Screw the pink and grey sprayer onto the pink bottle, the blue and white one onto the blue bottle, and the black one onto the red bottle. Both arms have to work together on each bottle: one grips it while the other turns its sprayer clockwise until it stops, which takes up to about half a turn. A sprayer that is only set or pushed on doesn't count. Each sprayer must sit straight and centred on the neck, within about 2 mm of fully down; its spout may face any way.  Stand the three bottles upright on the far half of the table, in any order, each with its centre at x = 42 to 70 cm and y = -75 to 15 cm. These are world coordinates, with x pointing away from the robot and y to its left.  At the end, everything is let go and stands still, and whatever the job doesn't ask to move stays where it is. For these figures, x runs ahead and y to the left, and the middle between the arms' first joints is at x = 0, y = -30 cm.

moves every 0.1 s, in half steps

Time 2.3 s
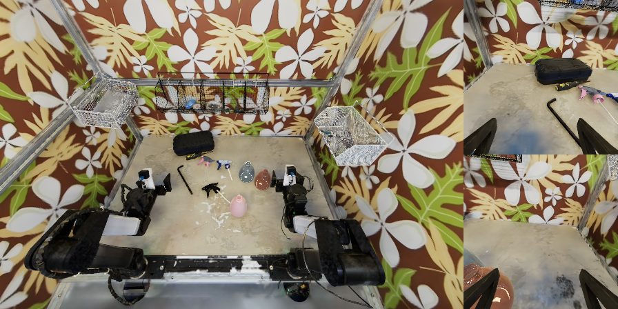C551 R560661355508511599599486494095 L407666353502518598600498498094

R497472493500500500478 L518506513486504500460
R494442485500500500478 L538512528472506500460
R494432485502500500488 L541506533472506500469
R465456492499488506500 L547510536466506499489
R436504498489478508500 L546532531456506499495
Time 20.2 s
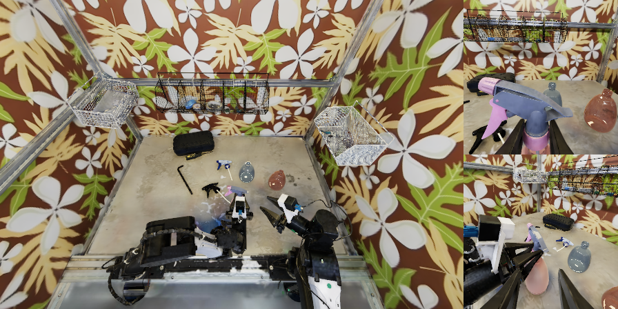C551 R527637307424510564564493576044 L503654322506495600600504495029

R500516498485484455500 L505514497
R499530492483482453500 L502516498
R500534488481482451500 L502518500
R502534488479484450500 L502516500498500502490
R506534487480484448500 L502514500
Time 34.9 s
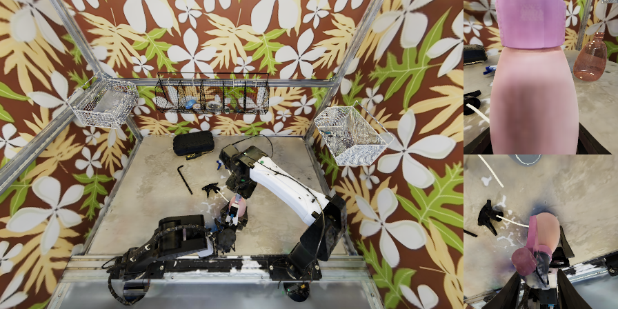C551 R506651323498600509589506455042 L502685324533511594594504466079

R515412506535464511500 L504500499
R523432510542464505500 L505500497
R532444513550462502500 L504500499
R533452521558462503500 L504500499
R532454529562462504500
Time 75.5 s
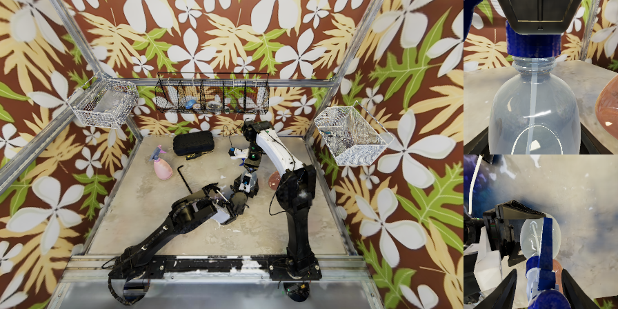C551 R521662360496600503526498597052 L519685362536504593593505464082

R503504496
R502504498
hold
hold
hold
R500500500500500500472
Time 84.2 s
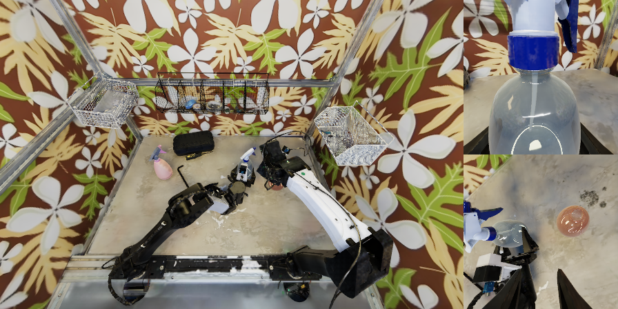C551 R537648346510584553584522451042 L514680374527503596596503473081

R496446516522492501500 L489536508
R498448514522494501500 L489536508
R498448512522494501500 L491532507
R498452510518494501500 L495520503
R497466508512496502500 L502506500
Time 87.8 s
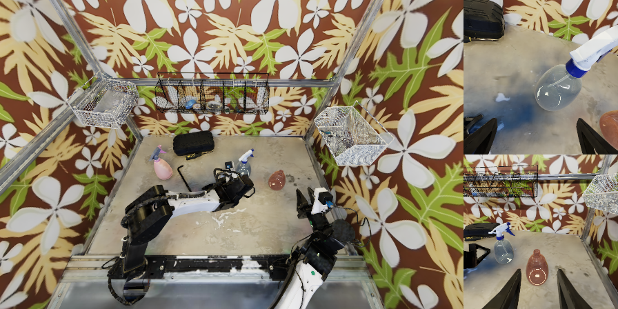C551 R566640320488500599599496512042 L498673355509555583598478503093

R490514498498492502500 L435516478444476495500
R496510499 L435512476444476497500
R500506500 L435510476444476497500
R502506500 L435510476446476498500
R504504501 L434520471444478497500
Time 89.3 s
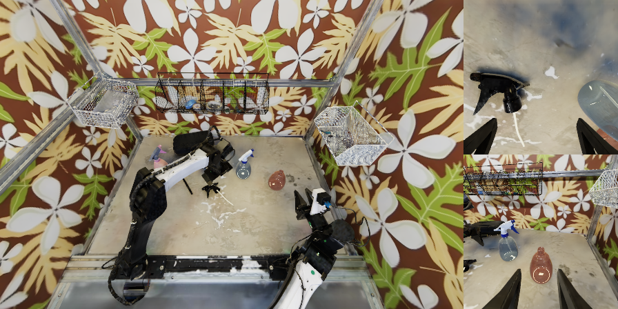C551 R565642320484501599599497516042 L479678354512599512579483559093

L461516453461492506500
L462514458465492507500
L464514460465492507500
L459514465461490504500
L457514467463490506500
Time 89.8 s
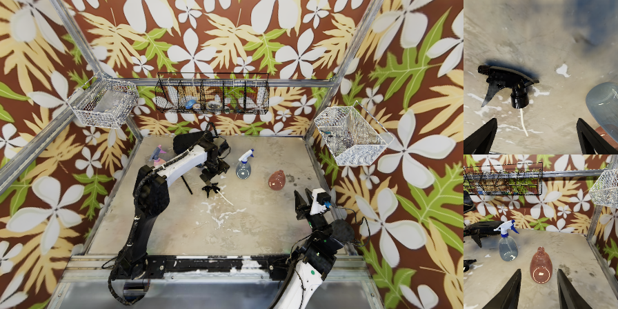C551 R565642320484501599599497516042 L477679352515599498575490565093

L461512464469492507500
L469508463476496510500
L476504462480500511500
L477504466484500512500
L477506468484500512500
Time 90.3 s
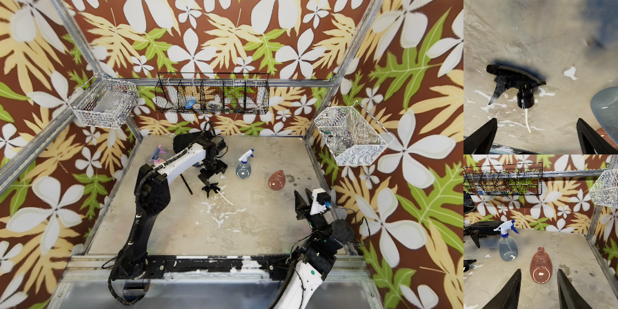C551 R565642320484501599599497516042 L475680351515598492574494567093

L476508472486500510500
L481506477489500508500
L488504486493500505500
L491504491
L495504495
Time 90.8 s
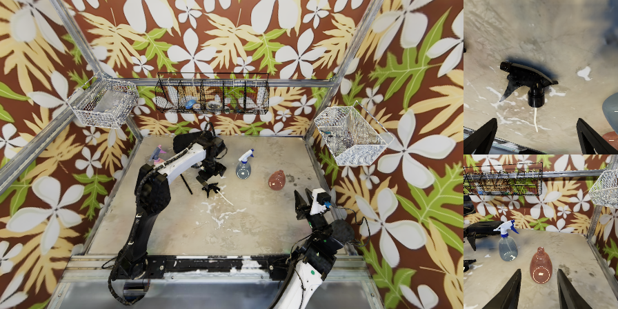C551 R565641320484501599599497516042 L473680348512598487574500568093

L496504497
L496504499
hold
hold
hold
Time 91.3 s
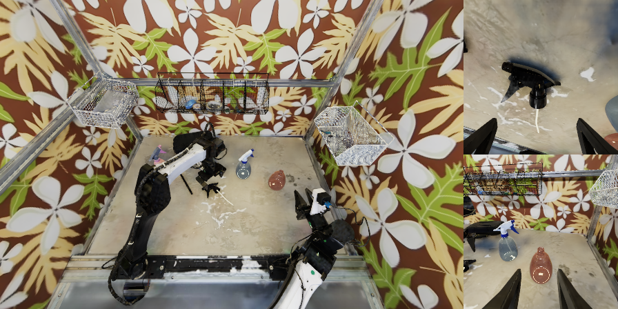C551 R565641320485501599599497515042 L472680347511598486574501568093

hold
L502498502
L502498502
L502498502
L504496503
L504496503
L502496502
L504518499502500500460
L507536495502500500460
L507540493502500500475
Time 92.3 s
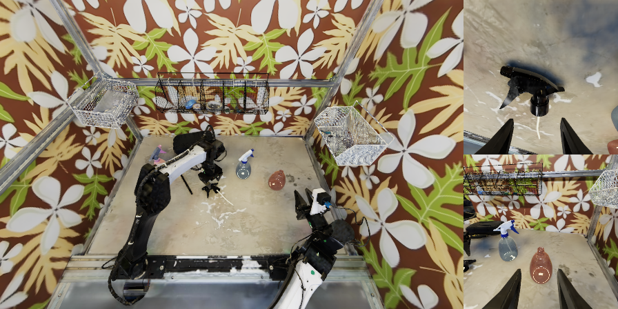C551 R565641320485501599599497515042 L472685346511598485574503568053

L512534498504500499495
L516526502507500497500
L516524502
L514522498
L514514498
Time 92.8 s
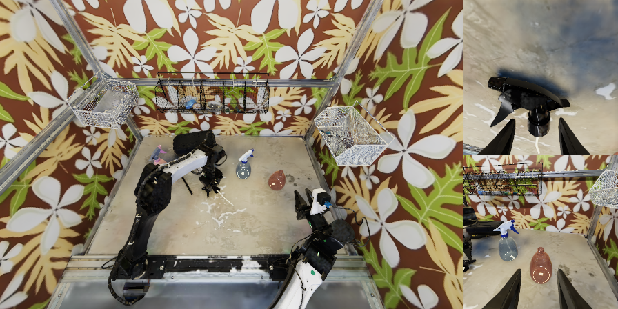C551 R565641320485501599599497515042 L472691346511598486573501568050

L512514498
L510514498
L509518495
L509520495
L509514495
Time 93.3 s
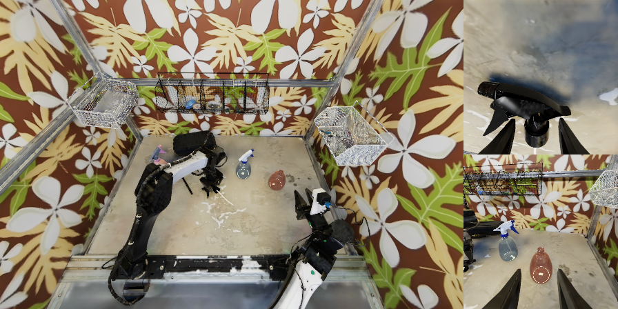C551 R565641320485501599599497515042 L473693346512598487573500568050

L509510495
L507508495
L507508493
L505508493
L505508495
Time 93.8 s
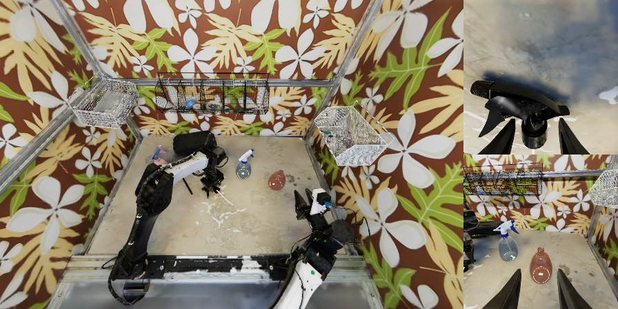C551 R565641320485501599599497515042 L474694346513598488574499568050

L501506496
L498506500
L498504500
L498504500
hold
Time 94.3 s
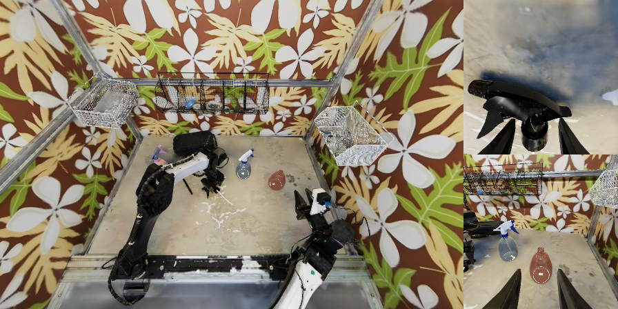C551 R565641320485501599599497515042 L474694346512598487573500568050

hold
hold
hold
L498500498500500500460
L496500497500500500460
L496500497500500500469
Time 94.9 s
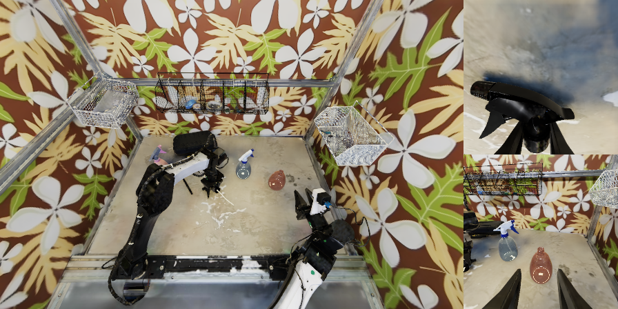C551 R565641320485501599599497515042 L474695346512599487573500568029

L496498497500500500471
L498472498500500500471
L502446498500500500471
L520428499514508500490
L542416505531518499490
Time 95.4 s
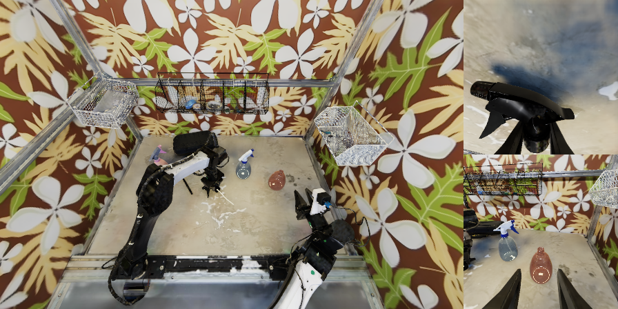C551 R565641320485501599599497515042 L475692345510599488575501567029

L558414505543524499490
L567402512551528496490
L567400525556528493490
L564404530558528493490
L564408532558528493490
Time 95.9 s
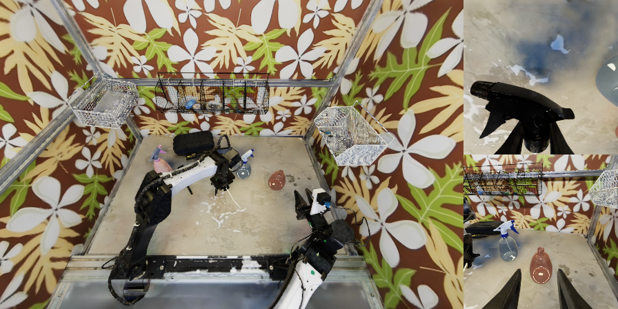C551 R565641320485501599599497515042 L487682344509599512585487550029

L566408531560528493490
L566404531560528493490
L568400531560528493490
L568396533562528491490
L570394533562528491490
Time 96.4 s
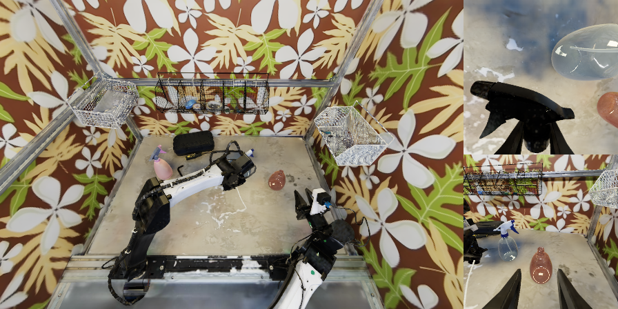C551 R565641320485501599599497515042 L499674346513592537593476528029

L570388533562530489490
L572386533562530489490
L572384531564530490490
L572380531565530488490
L575376528565530488490
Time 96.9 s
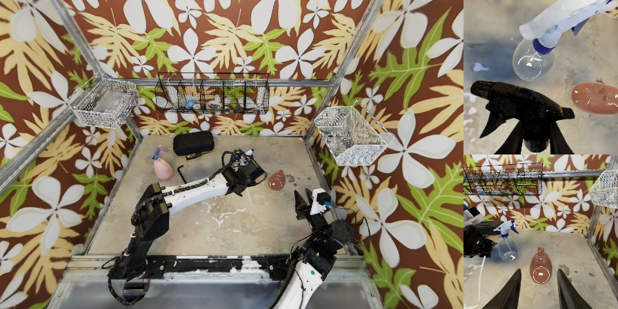C551 R565641320485501599599497515042 L512666348523578558596472500029

L575370528565528486490
L577364528565528484490
L577364526565528484490
L575364524565530486490
L576364522565530486490
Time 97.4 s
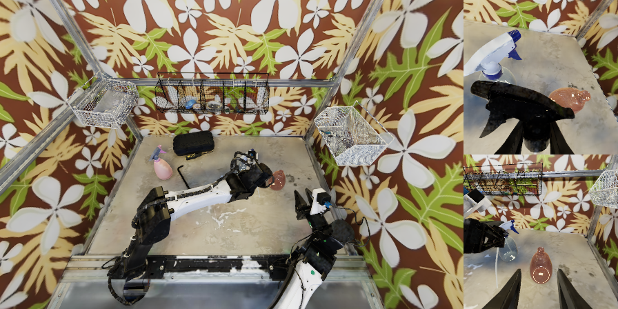C551 R565641320485501599599497515042 L526655351537558573593475473029

L576368520565530486490
L578374516565530486490
L579384514563530488490
L581396513562530489490
L577402510558528489490
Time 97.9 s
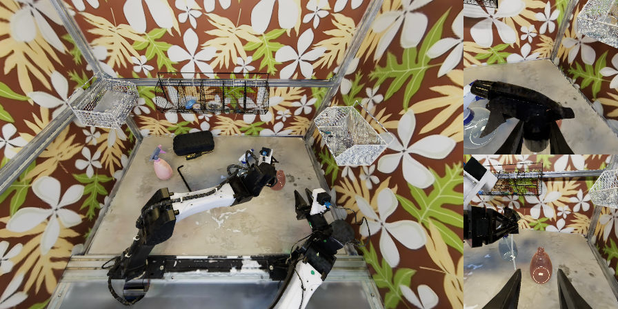C551 R565641320485501599599497515042 L539644354552534579585486450029

L574394505555528486490
L564384502549526483490
L549390499539520482490
L541398498533518481490
L537410498531518483490
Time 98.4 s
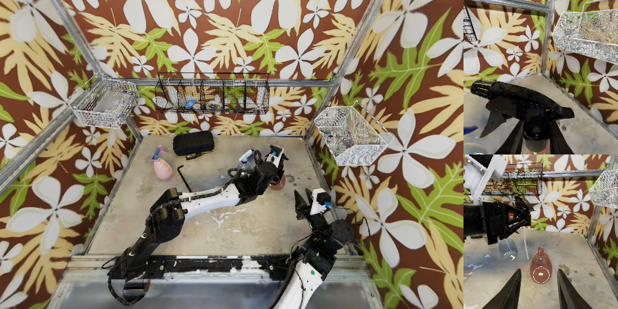C551 R565641320485501599599497515042 L547636356560520577579497439029

L535418497529516484490
L533424497526514486490
L529424498525514486490
L527422498525514484490
L525422498525514484490
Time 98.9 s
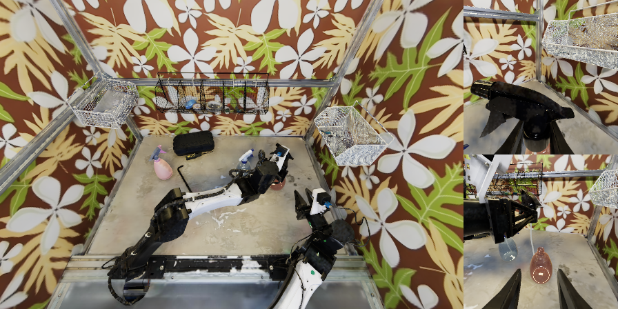C551 R565641320485501599599497515042 L552634356565514575575502434029

L522424499523512483490
L516428499519510483490
L512432498517508484490
L508434499515506484490
L506436501515506484490
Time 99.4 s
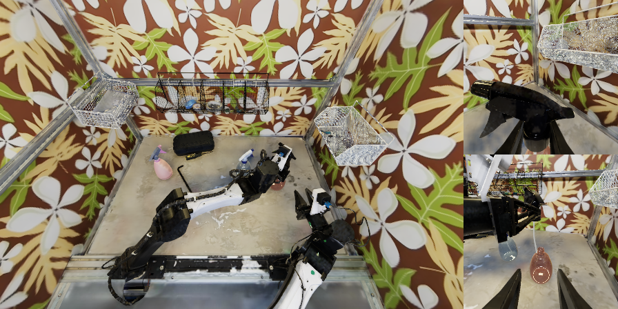C551 R565641320485501599599497515042 L553632356567511573573505432029

L506436501513506484490
L506438501513506484490
L506444499510504485490
L502460498508502489490
L500480500505500493490
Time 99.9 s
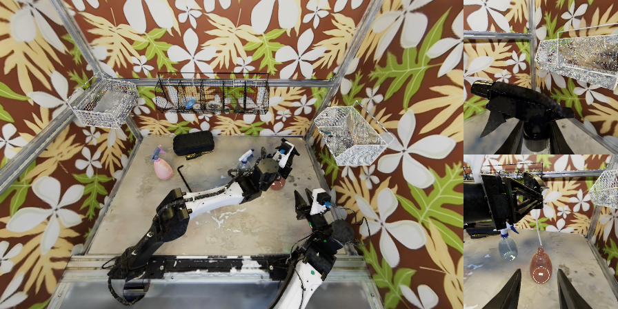C551 R565641320485501599599497515042 L555625355569503572572503431029

L500496500
hold
L500506500
L500508500
L500508500
L500508502
L500508502
L500508502
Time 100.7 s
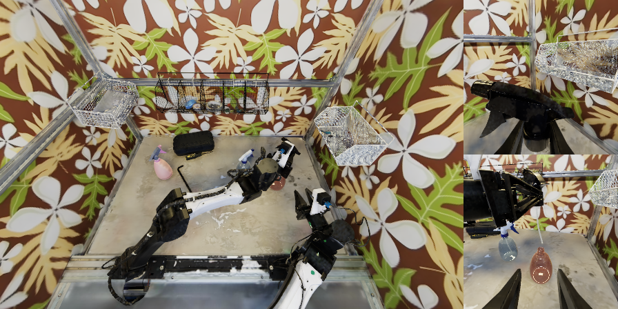C551 R565641320485501599599497515042 L555624355569501572572503431029

L500506500
L498506502
L498504502
L498504500
L500526502497498504490
L503548505497494508490
L507576509497496506490
L508600513497496506490
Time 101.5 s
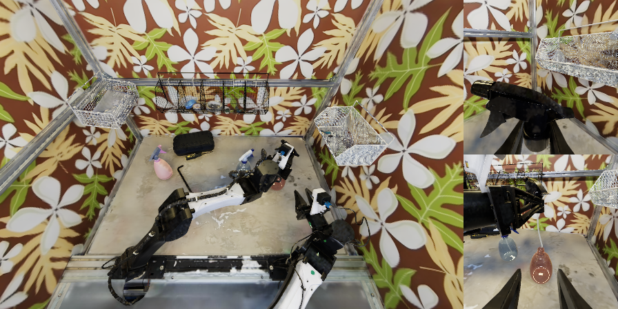C551 R565641320485501599599497515042 L556630356569504573573504431029

L504588511
L505576507
L501552506503498494490
L501540508504498490490
L499528506503498492490
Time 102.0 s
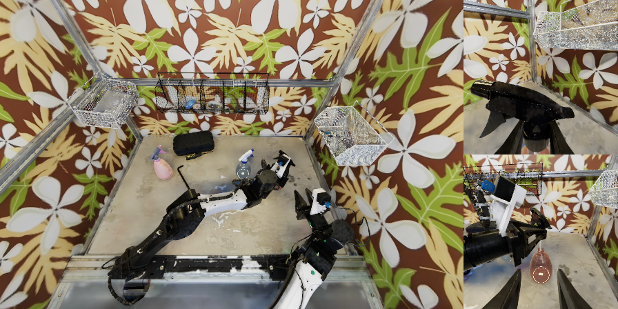C551 R565641320485501599599497515042 L557647357568507573572505431029

L497526508503498494490
L495524507503498494490
L495522507503498494490
L495524509
L493524509
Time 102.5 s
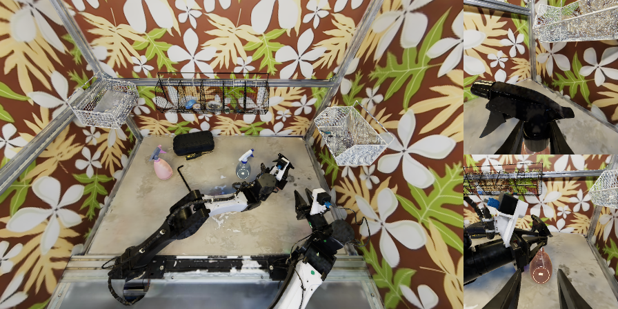C551 R565641320485501599599497515042 L558652357569506573572504431029

L493520509
L492518511
L492518511
L492516511
L493512509
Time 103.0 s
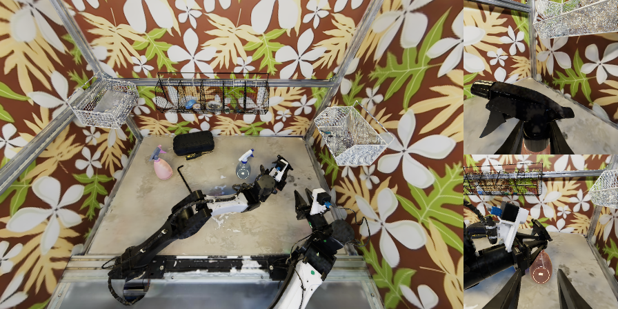C551 R565641320485501599599497515042 L558655357568505573573504431029

L493508507
L493504507
L493504507
L493506507
L493506507
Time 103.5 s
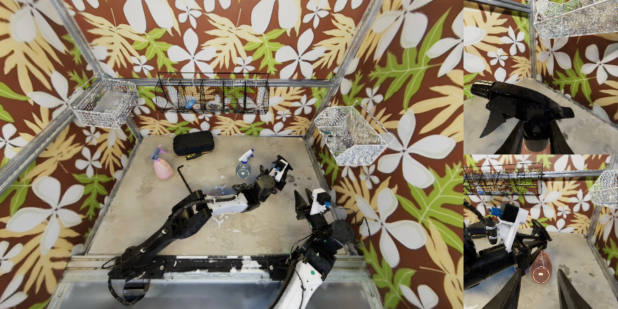C551 R565641320485501599599497515042 L557655358568504573573504432029

L493506507
L495504503
hold
hold
hold
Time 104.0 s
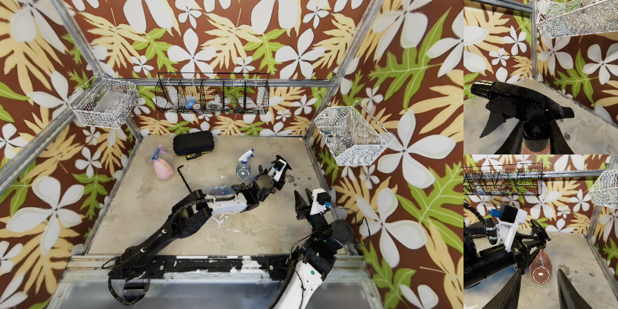C551 R565641320485501599599497515042 L557655358568504573573504432029

hold
hold
R499498508489496492500 L500508498
R498496516476490482500 L500514498
R498494524465486476500 L500520498
R498500524460486471500 L500524498
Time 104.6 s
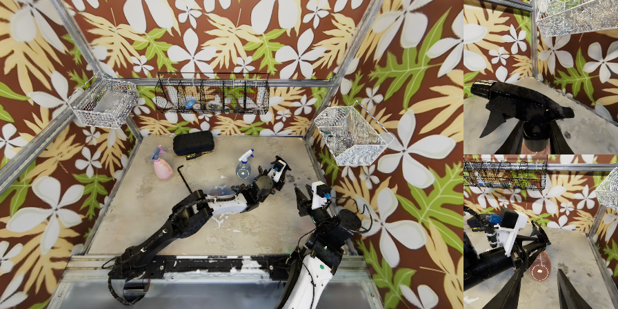C551 R565638323480512597597492521042 L556657358568504573573504432029

R497512522458486471500 L500524498
R493520517456484471500 L500520498
R496522514456486471500 L500510498
R497522508460488473500
R497522504463490478500
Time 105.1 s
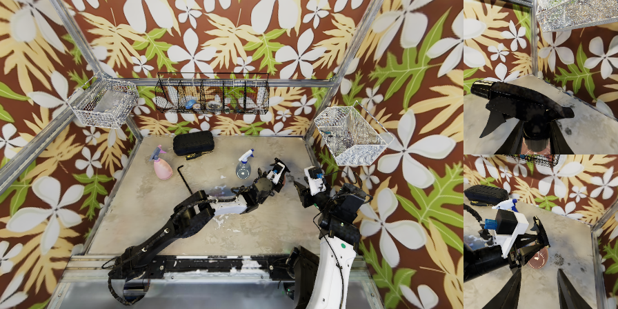C551 R564637329476537590593482533042 L556661358568504573573504432029

R496520501465490480500
R496518501467490481500
R495514503467490481500
R496514497476492486500
R497514491483496493500
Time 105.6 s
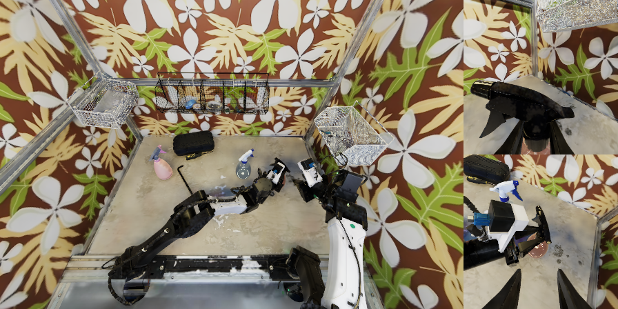C551 R564638332476555580588478541042 L556661358568504573573504432029

R498512488490498498500
R495508491492498501500
R495504493494498501500
R495502495
R496502497
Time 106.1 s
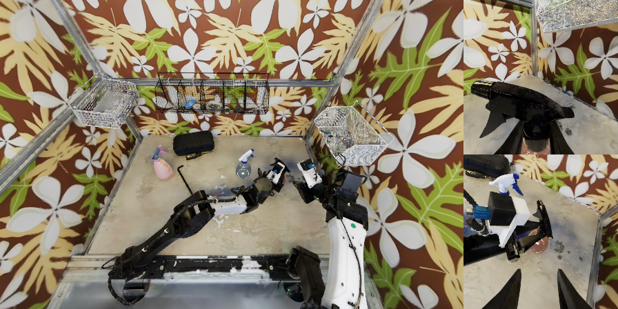C551 R564639331477558578588479542042 L556661358568504573573504432029

R496502499
hold
hold
hold
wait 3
R500498500502498500510 L500498500502500500519
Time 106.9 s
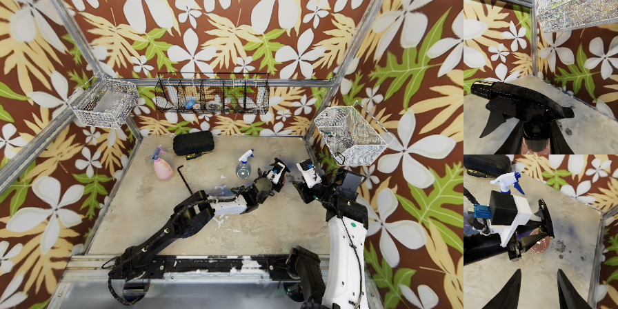C551 R564640331476558578588479543044 L556661358568504573573504432030

R500498500502498500510 L500492500502500500519
R495502517489494492506 L488494488500500500517
R490506535476490484500 L476494474
R490506549468486475500 L465488464
R499520548460490471500 L466448458503500492500
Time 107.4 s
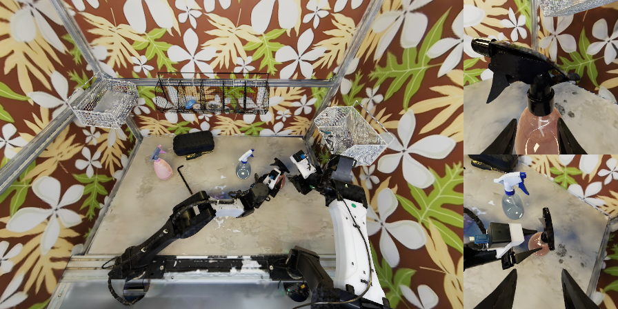C551 R560639338473567569582479553052 L552670355567510573573507432047

R506526541459492467500 L470438461504498488500
R505522535459492467500 L475440466506498485500
R505524531459490467500 L483468477506500485500
R506526527457492467500 L490496486506500485500
R508526511464494474500 L497494493504500486500
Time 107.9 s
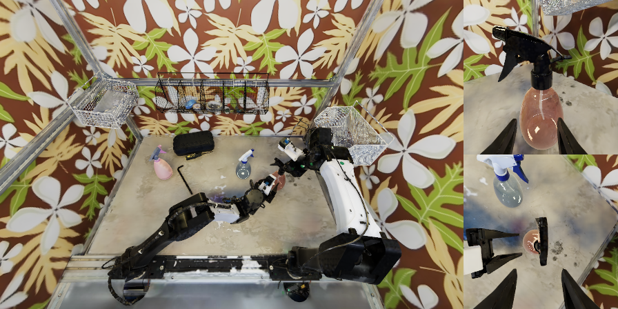C551 R558640350481585550573478565052 L547671350567507574574506433047

R510524504467496477500 L501514496504500488500
R510522498471496479500 L501538496
R506518501473494482500 L501548496
R506518501474496484500 L503542496
R507518495478496486500 L503522496
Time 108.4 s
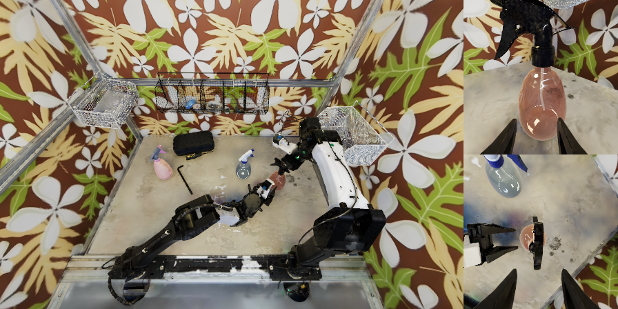C551 R558642355488592538568480571052 L546680350567506574574505433047

R507516495478496486500 L504500499
R505516497478496486500 L506488499
R504516501478496486500 L506484499
R504518499478496486500 L506486499
R505518497478496486500 L506488499
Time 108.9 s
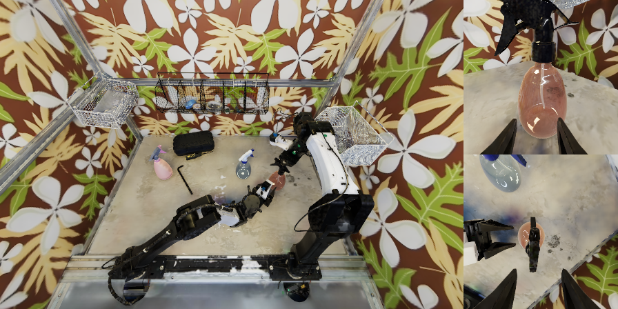C551 R557643358493595530564482574052 L546681349567505574574505433047

R505516497478496486500 L506488499
R505514493481496489500 L506490499
R506514487485498492500 L506490499
R507514481487500494500 L506490499
R507512483488500496500 L504494499
